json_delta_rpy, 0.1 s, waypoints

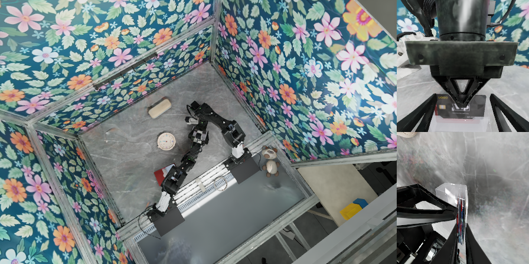R 302 -201 72, -20 25 -95, 63 -71 -32, 14. L 289 -190 82, 65 -74 -14, -75 -66 -1, 93. Camera 51 -19 1388, 18 -12 -98, -54 -84 0

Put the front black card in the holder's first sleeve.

{"right": {"position": {"x": -2.3, "y": 1.3, "z": 0.9}, "rotation": {"roll": -0.2, "pitch": 0.4, "yaw": 0.3}, "grip": 0.09}, "left": {"position": {"x": 2.1, "y": 0.5, "z": 0.9}, "rotation": {"roll": 0.1, "pitch": 0.2, "yaw": 0.0}, "grip": 0.86}}
